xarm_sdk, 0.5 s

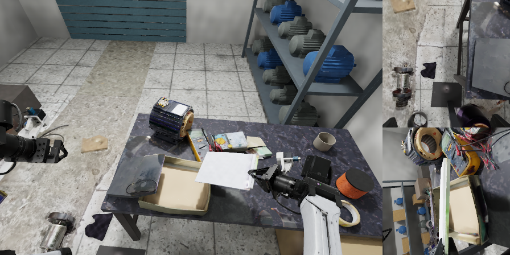R 269 -274 210, 60 64 -47, -21 -44 -87, 4. L 278 368 283, 46 -1 -89, 0 -100 1, 94. Camera -71 -63 801, 67 -1 -74, 2 -100 2
right.set_servo_cartesian([269.5, -273.7, 210.0, -118.3, -7.6, -39.0])
right.set_gripper_position(39)
left.set_servo_cartesian([277.7, 368.0, 282.6, 179.6, -27.5, 0.1])
left.set_gripper_position(843)

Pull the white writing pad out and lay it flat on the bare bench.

right.set_servo_cartesian([263.8, -325.9, 206.4, -115.4, -8.0, -39.7])
right.set_gripper_position(0)
left.set_gripper_position(847)
